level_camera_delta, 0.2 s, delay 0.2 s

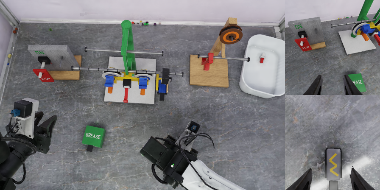R 125 774 88, 24 87 43, 87 0 -50, 57. L -266 603 147, 24 54 81, 96 -1 -28, 36. Camera 817, 0 94 33, 100 0 0

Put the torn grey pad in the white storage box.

R501504501500500499501 L500500500500500500501
